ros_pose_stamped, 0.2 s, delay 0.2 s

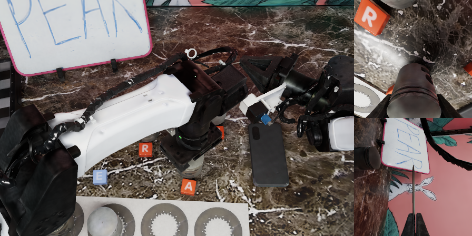R 436 -126 155, 55 84 -1, 5 -2 100, 2. L 267 -11 61, -3 2 -100, 65 -76 -4, 57. Camera 5 0 713, 48 2 -88, 1 -100 -2
right_pose: {position: {x: 0.4362, y: -0.1262, z: 0.1547}, orientation: {x: 0.222, y: 0.675, z: 0.680, w: 0.182}}
right_gripper: {position: 0.0023}
left_pose: {position: {x: 0.2670, y: -0.0107, z: 0.0612}, orientation: {x: -0.939, y: -0.345, z: 0.008, w: 0.016}}
left_gripper: {position: 0.0575}

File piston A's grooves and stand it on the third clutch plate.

right_pose: {position: {x: 0.3972, y: -0.0514, z: 0.1548}, orientation: {x: 0.161, y: 0.692, z: 0.693, w: 0.120}}
right_gripper: {position: 0.0000}
left_pose: {position: {x: 0.2729, y: 0.0333, z: 0.1544}, orientation: {x: -0.973, y: -0.230, z: 0.002, w: 0.001}}
left_gripper: {position: 0.0169}
